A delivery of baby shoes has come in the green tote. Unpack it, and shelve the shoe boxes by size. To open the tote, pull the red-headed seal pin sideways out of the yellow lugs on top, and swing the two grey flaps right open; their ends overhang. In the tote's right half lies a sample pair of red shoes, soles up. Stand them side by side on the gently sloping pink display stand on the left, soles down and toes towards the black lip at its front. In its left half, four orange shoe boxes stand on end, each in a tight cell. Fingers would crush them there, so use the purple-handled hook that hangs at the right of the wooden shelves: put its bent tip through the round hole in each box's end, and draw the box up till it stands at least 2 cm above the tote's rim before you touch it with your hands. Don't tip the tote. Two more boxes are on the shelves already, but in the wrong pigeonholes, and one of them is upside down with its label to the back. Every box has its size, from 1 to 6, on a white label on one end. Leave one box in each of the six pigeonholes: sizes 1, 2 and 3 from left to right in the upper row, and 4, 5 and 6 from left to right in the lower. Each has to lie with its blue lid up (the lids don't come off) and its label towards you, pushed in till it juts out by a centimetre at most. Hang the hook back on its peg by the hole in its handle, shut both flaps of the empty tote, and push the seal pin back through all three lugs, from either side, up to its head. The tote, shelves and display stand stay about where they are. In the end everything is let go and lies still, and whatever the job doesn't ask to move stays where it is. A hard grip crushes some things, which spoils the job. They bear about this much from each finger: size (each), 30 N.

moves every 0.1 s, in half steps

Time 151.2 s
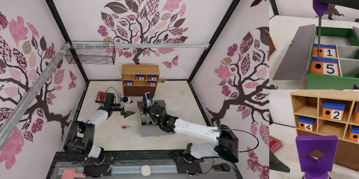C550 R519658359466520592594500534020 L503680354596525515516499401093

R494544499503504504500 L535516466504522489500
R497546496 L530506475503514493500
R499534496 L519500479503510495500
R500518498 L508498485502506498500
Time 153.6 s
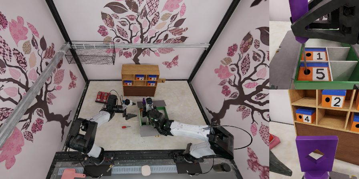C550 R520668358468519593595500533020 L507682350597522508508500400093

R499498496500500500500
R503494491
R504494485
R505494483
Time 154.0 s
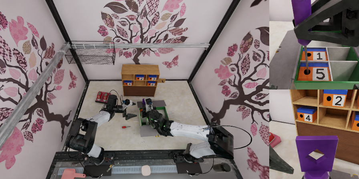C550 R519669357467519593594500533020 L507682350597522508508500400093

R506492487
R507492493
R510490498500500498500
R510486500497500494500
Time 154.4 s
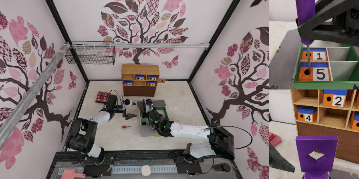C550 R519669356468518593594500533020 L507682350597522508508500400093

R510468500497500494500
R508448501497500492500
R506422501
R506404501500500498500
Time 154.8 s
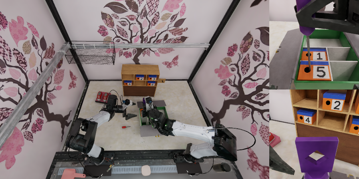C550 R520664356468521593595498533020 L507682350597522508508500400093

R506406501502500502500
R507412503505500505500
R507438503505500505500
R506456501
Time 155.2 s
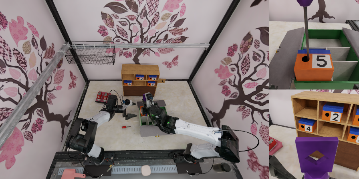C550 R519656356468520593595499533020 L507682350597522508508500400093

R506464501
R506462501503498506500
R504460501503498506500
R504458501505498505500
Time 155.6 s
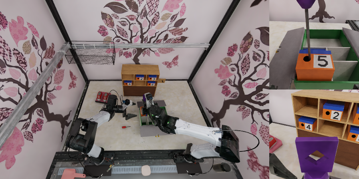C550 R519656356468521592594498533020 L507682350597522508508500400093

R504460501505500507500
R504470501505500505500
R502486502
hold
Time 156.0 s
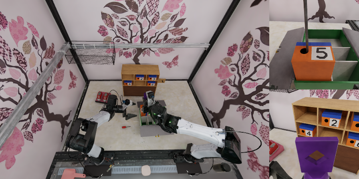C550 R520651356467518593594501533020 L507682350597522508508500400093

hold
hold
hold
L522500509500496498500
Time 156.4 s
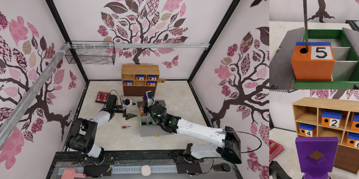C550 R520651356467518593594500533020 L507682350597521508508500400093

L541500518499494496500
L564508520499494496500
L575522524495492497500
L564526522496494499500
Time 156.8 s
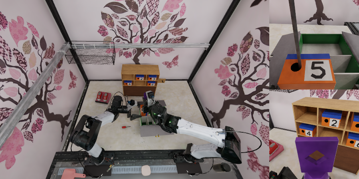C550 R520651356467518593594500533020 L517683349598520505505499400093

L552518520498496498500
L528504524502494498500
L514496526504494497500
L506496523504494497500
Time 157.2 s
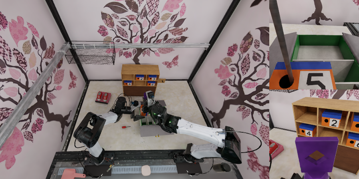C550 R520651356467518593594500533020 L522685349598520504505498400093

L505500521502494500500
L505502521502494500495
L503502520502494500495
L503502516500496500492
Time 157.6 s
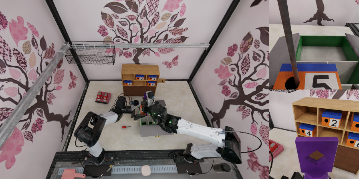C550 R520651356467518593594500533020 L522685350598520506506499400088

L502502510500498500492
L501500506500500500492
L500500502500500500492
L500502500500500500492
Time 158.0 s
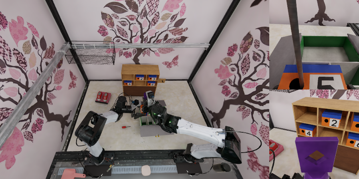C550 R520651356467518593594500533020 L523685351598520506507499400075

L500500500500500500492
L500502500500500500492
L500502498500500500492
L500502498500500500492
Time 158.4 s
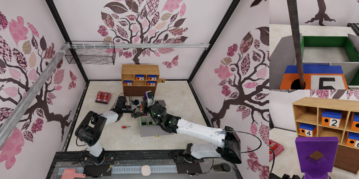C550 R520651356467518593594500533020 L523685352598520507507499400064

L500502498500500500492
L500502498500500500492
L500502498498500500495
L500502498498500500495
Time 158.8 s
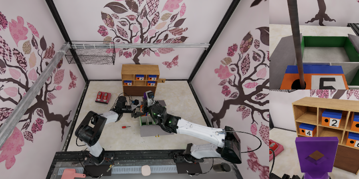C550 R520651356467518593594500533020 L523685352598520507507499400064

R497502505 L500502498500500500506
R493506509500498502500
R492508513
R493512517
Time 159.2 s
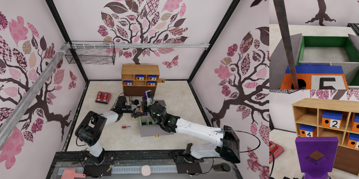C550 R519651358467517593594501533020 L523685352598520507508499400064

R495514517
R495514517497500496500
R496508515
R498506511 L499496496
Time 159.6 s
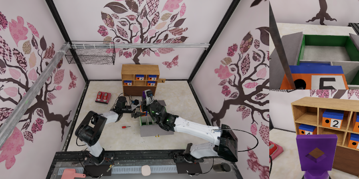C550 R518652360467518593594500533020 L523685352598520508508498400064

R501506506 L499496496
R501506504 L499496496
R500500502 L499496496
R500496498497500496500 L501496496
R502482498 L499496496
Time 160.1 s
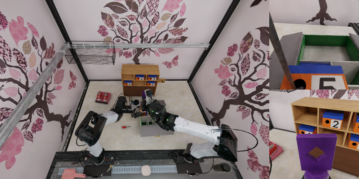C550 R518651360467518593594500533020 L523685352598520508508498400064

R503472495 L499496496
R503464495 L500496498
R505458493500500500500
R507480491
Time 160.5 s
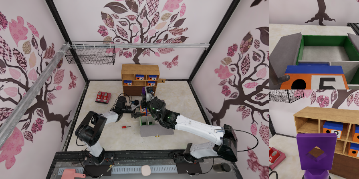C550 R517644361467515593594502533020 L523685351598520507507499400064

R509502491495500495500
R511514490494500491500
R509514491495500493500
R509510491495500495500
